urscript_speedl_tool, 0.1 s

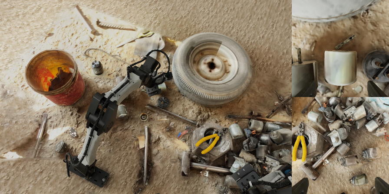R 357 745 15, 39 88 27, 58 0 -81, 94. L 59 1001 496, 43 89 17, 24 7 -97, 72. Camera 1072, 0 92 40, 100 0 0

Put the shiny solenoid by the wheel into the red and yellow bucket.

speedl(in_tool([0.000, 0.000, 0.000, 0.00, 0.00, 0.00]), a=5) # right
rq_move(0) # right
speedl(in_tool([-0.004, -0.003, 0.067, 0.02, -0.03, 0.00]), a=5) # left
rq_move(60) # left
